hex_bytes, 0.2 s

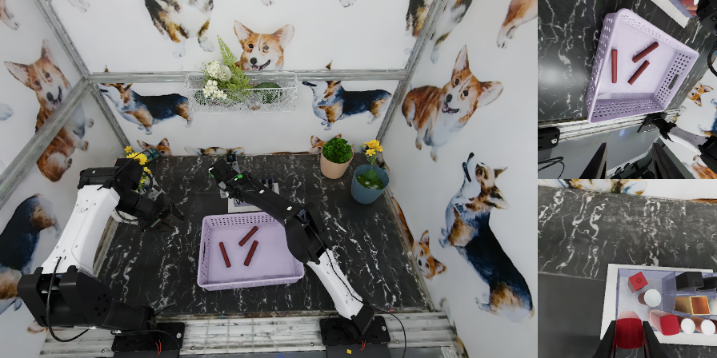R -125 766 599, -10 75 65, 99 0 16, 22. L -267 650 371, 56 83 7, 74 -53 42, 39. Camera 889, 0 77 64, 100 0 0

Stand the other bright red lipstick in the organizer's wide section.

7DF7FD8287F97F47FAE07800800800800800800945
